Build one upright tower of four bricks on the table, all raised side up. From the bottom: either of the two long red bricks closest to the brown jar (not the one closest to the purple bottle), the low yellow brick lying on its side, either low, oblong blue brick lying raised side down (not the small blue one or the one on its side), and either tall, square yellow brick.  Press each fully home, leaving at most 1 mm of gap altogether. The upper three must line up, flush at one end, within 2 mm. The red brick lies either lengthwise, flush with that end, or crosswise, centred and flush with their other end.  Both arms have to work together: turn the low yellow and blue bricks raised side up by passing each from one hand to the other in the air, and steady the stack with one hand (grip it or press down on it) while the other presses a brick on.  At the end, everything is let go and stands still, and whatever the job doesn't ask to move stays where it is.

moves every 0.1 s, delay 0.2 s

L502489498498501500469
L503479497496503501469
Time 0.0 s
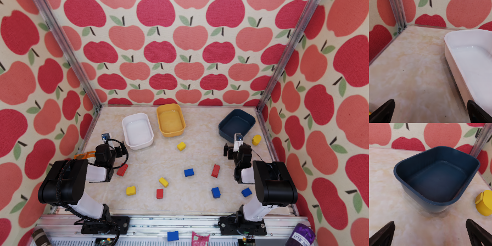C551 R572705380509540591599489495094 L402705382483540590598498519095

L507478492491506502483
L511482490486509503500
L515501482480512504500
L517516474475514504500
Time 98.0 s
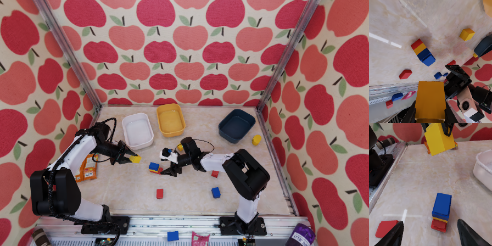C551 R472702342411545497500508600071 L442686348568574502549453573031

R504508509508519502500 L507511513481479520490
R497513511508518503500 L507513513480478521490
R492516512507516503500 L506512513482479520490
R490513512506512503500 L500510511486483517490
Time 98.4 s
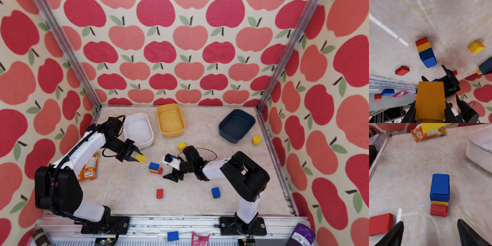C551 R475710342414549511516505599071 L449687350556583497543474586031

R489507512506509504500 L500513506487484516490
R487499511506506505500 L501516501487486515490
R486498510505504505500 L504517500488487515504
R486497509505503505500 L502515500490489513500
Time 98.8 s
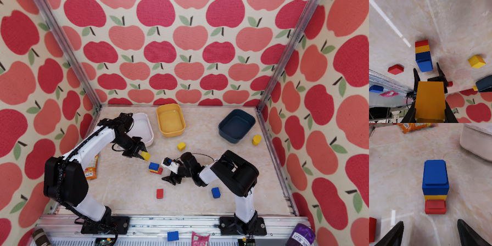C551 R473718343416551519524504597071 L453689353547588493534489593031

R485493510505503506500 L498513501494491511490
R485491509506502506500 L495512501496493509490
R485492508505502505500 L495511500498495508490
R486494507504502504500 L495513500498497507490
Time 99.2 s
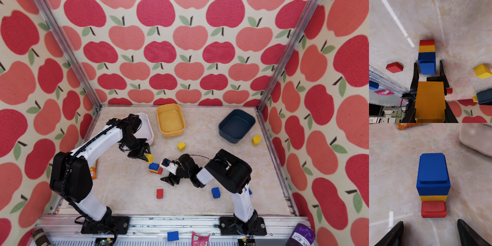C551 R471721344416551521526503597071 L456692352543590489528498596031

R488496506503501504500 L495515499499498507490
R490497505503501503500 L495516498498498506504
R492497503502501503500 L494515498498498506500
R494497502502501502500 L493511499499498506490
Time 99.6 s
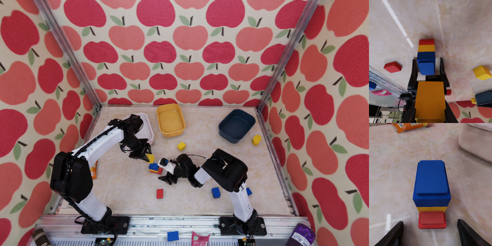C551 R468721346415549522526501597071 L458693351542590490527498596031

R496497501 L492510500499498506490
R496497501 L492509499499498506490
R496497501 L492509499499498506490
R496497501 L492509499498499506490
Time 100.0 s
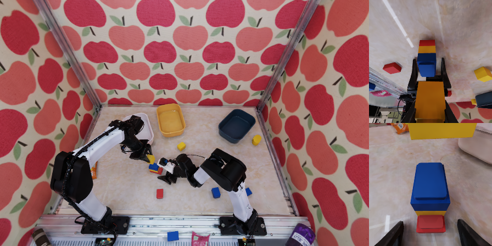C551 R468721346415548522526501597071 L458694352542590490527498596031

R497497501 L493507499499499505490
R498497501 L495505499499499504490
R498497501 L497504499499500503490
R499497501 L498503499
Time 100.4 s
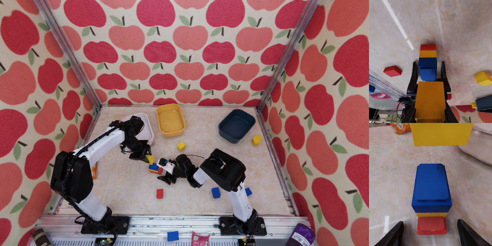C551 R467721346415548523526500596071 L456696352539592491525499597031

R499497501 L499502499
R499497501
R499497501
R499497501
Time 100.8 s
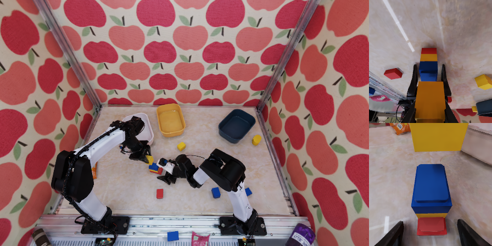C551 R467721346415548523527501596071 L456696352537592490525500597031

R499497501
R499498501
R499498501
hold
hold
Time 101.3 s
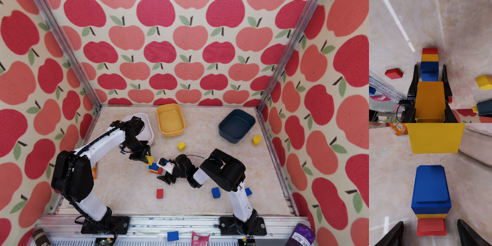C551 R467721346415547523527500596071 L456696351537592489525501597031

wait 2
R500499500500500500460
R500500500500500500460
R500500500500500500470
R500499500500500500491
R500500500500500500493
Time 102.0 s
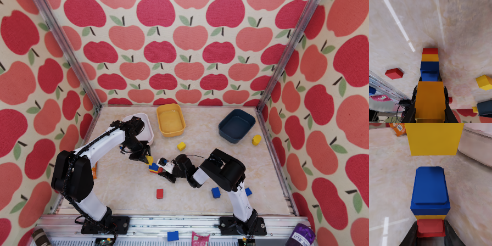C551 R467721346415547523527500596031 L456696351537592489526501597031

R500500500500500500493
R500500500500500500493
R501502499 L503503499
R503505498499500499490 L505507497
R503505498 L505507497
R503505498 L505510496
R503505498 L505510498
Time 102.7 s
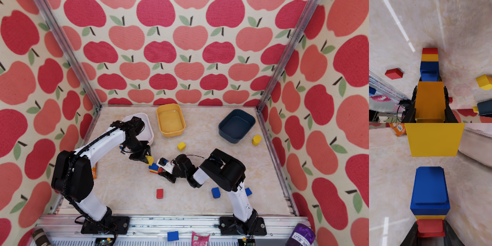C551 R467721346415547523527500596031 L456697351537592489527501596031

R503505498 L504509498
R503505498 L504509499
R502504498 L503510500
R503504498 L503510500
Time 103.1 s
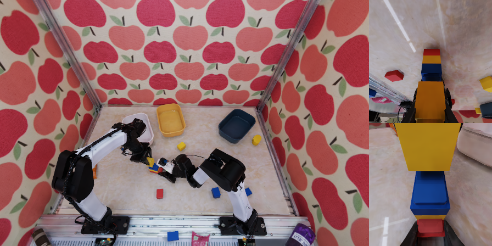C551 R467721346415547523527500596031 L457699350537592489527501596031

R503505498 L502509500
R503504498 L502508500
R502504499 L502508499
R502504498 L502507499
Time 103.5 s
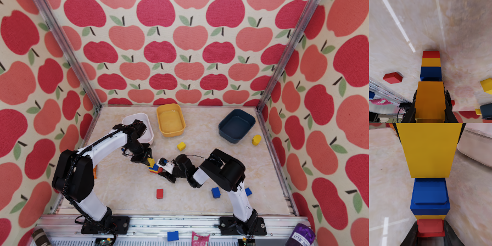C551 R467721346415546524527500596031 L457701350537592489527500596031

R502504499 L502506499
R502504499 L502505499
R502504499 L502504499
R502504499 L502504499
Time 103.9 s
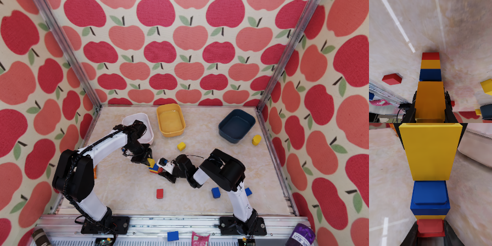C551 R467721346415546524527500596031 L457702350537592490527500596031

R502504499 L502504498
R502504499 L502503498
R502504498 L501502499
R502504498 L500502499
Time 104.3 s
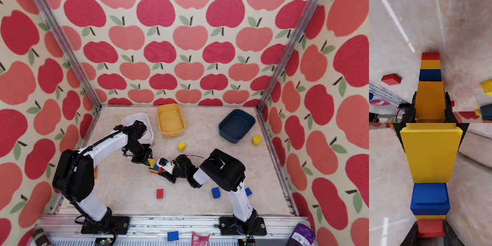C551 R467721346415546524527500596031 L457702350537592490526500597031

R501504498 L500502499
R502504498 L500502499
R502504498 L500502499
R502504499 L499502498
R501504499 L499502498
R501504498 L499502498
R501503498 L499502498
R501503499 L499502498
R501503499 L499503496496503501490
R502503499 L498504494493507503490
R501503499 L500503494492502503490
R501503499 L502503494491497503490
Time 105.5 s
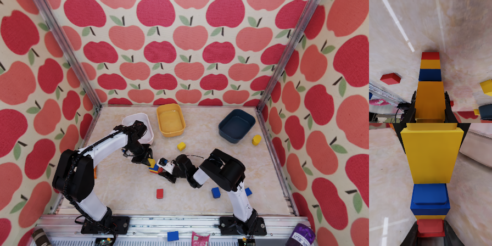C551 R467721346415546524527500596031 L458702350537592489526501597031

R501503499 L503503492494501501490
R502503499 L504502491496507499490
R501503499 L505502490494503499490
R501503499 L506502488491498499490
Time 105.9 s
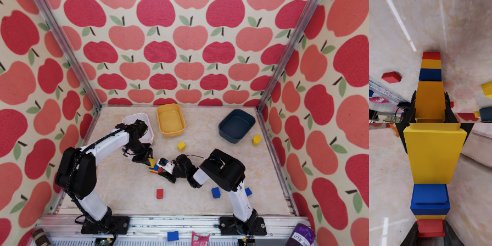C551 R467721346415546524527500596031 L458702350537592487525504597031

R501503499 L507501487493502498490
R501503499 L508501486494508497490
R501503499 L508501486493504497490
R501503499 L508500486491500498490
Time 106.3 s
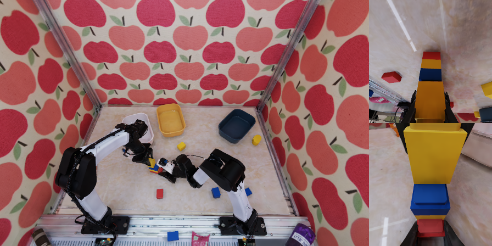C551 R467721346415546524527500596031 L458702350537592487525504597031

R501503499 L506504487495502501490
R501503499 L503507488499505505490
R501503499 L499509492500502506507
R501503499 L496511494500498507500
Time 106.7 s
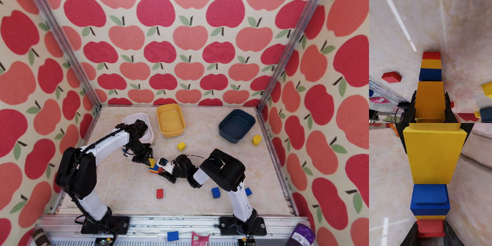C551 R467721346415546524527500596031 L458702350535593487526504597031

R501503499 L493512497498495506500
R501503499 L491511499498494506500
R501503499 L491508498500501505500
R501503499 L491509498502508505500
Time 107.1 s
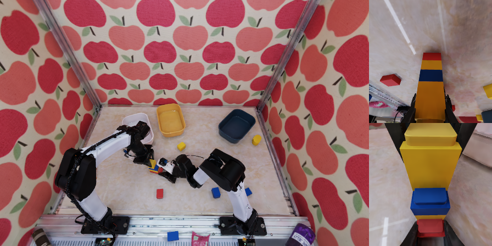C551 R467721346415546524527500596031 L459703350534593489525503597031

R501503499 L491509497501506505500
R501503499 L492509497499503506500
R501503499 L495506498500501505500
R501503499 L499502499500500504500
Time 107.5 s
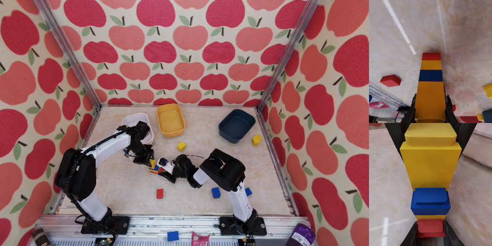C551 R467721346415546524527500596031 L459703350534594489527502596031

R501503499 L499502499500500504500
R501502499 L498503499500500504500
R501503499 L498503499500501503500
R501502500 L498503500500501503500
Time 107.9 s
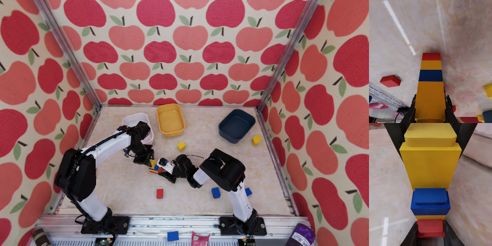C551 R467721346415546523527500596031 L459703350533594490526502596031

R501502500 L498503499500501503500
L497503500500501503500
L497503500500501503500
L497503500500501503500
L497503500500501503500
L497503500500501503500
L497503500500501503500
L497503500500501503500
L497503500500501503500
R501500500 L497501500500501503500
R501499500 L497500500500501503500
R501499500499501499537 L497500500500501503525
R501499500499501499537 L497500500500501503525
R500498501500501500524 L497499500500500503515
R501497505 L496499501
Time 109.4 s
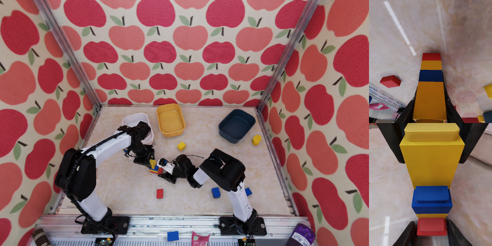C551 R466721345414547521524501597066 L459704349532594489527502596055

R501497505 L496498501
R501497505 L498498501
R506493503 L496490501
R512488502 L494482503
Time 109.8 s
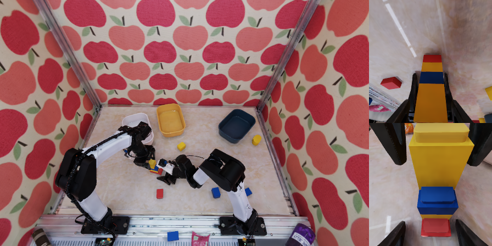C551 R466721345414547521524501597066 L458704349530595489527502596055

R519482499 L490469505
R520477498 L488462505
R518474500 L486461504
R513470501503500504500 L485469501
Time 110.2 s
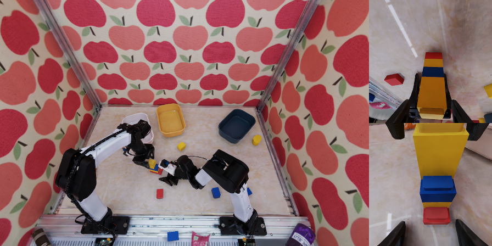C551 R472721343417552522527503596066 L457698350529595489526503596055

R509466502505499506500 L485477499
R505464502506498508500 L486483499
R501462504507497509500 L488484500502502499500
R496460505508497511500 L490484502503502498500
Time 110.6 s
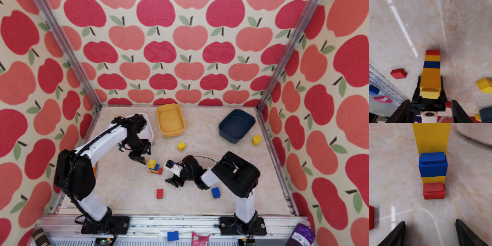C551 R480721340421557521530506595066 L453693351529595487526506597055

R494458506509496511500 L491485503504502498500
R492456507510496512500 L492486503504502498500
R491455508511496513500 L493486503504501498500
R490453508512496514500 L493485504504501498500
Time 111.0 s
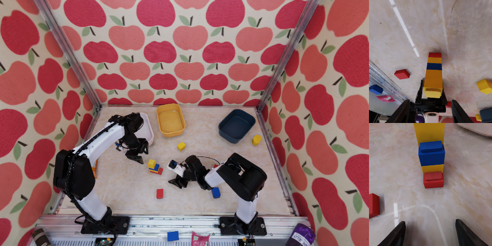C551 R484721339422560520531508595066 L451692351528595486526506596055

R487453509513495514500 L494486504504501498500
R485453511513495515500 L496487503504501498500
R482453512514495515500 L497489502504501498500
R481453513515495516500 L498490502504501498500
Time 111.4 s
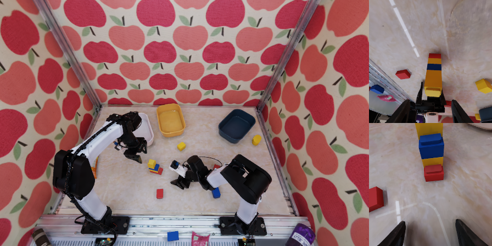C551 R486721338424562519531510594066 L450691352528595486526506596055

R481453513515495515500 L498490502504501498500
R481453513515495515500 L498489502504501498500
R481455513514496515500 L498490502504501498500
R483462513513497513500 L499492502503500499500
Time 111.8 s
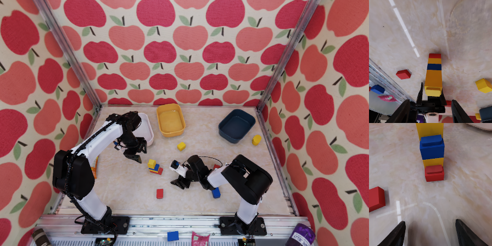C551 R485718338422560519530509595066 L449690352529595487527505596055

R485471512511498511500 L501496501
R488476512509499509500
R490480511508500508500
R493485508506500506500
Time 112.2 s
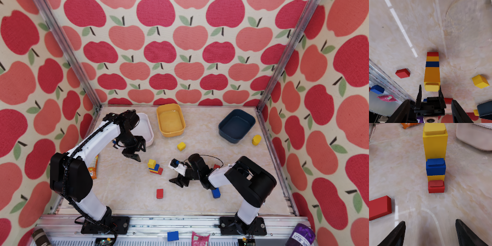C551 R483713339418553520526505596066 L449688352530595490527502596055

R496491505504501503500
R498496503
R499499502
hold
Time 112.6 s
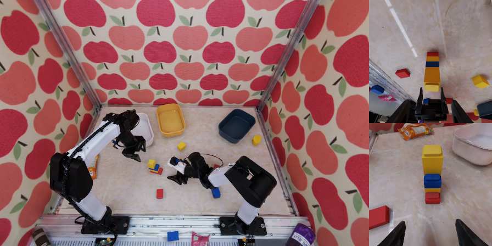C551 R481709341415548522526502597066 L449688352530595490527502596055

hold
hold
hold
hold
hold
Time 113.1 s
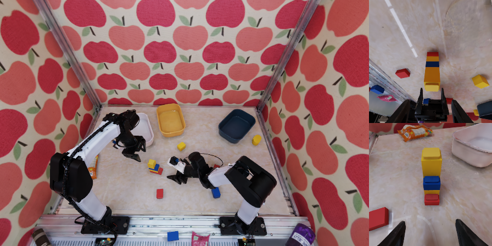C551 R481709341415548523526501596066 L449688352530595490527502596055

hold
hold
hold
hold
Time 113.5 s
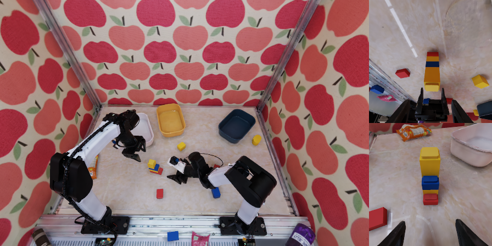C551 R481709342415548524527501596066 L449688352530595490527502596055

hold
hold
hold
hold
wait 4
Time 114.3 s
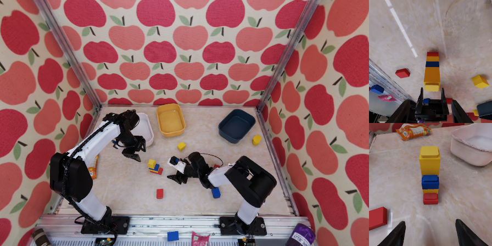C551 R481709342416548523527501596066 L449688352530595490527502596055

hold
hold
hold
hold
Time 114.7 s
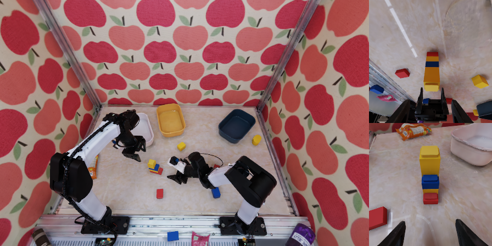C551 R481709342416548523527501596066 L449688352530595490527502596055

done
